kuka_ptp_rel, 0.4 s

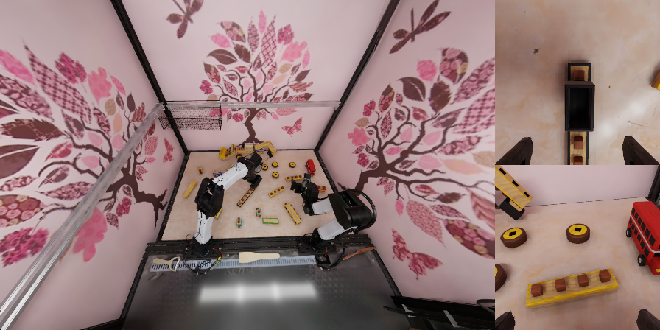R joints 4 91 14 58 8 5, 367 -299 78, 95 -6 -32, -8 -100 -5, 93. L joints -37 115 99 -56 1 1, 359 22 109, 23 -19 -96, -63 -78 0, 68. Camera -140 80 871, 64 -3 -77, -4 -100 0

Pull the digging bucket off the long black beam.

L: PTP_REL {A1 -0.21, A2 3.71, A3 -1.10, A4 4.87, A5 0.04, A6 -0.25}
L: GRIP(67.2)
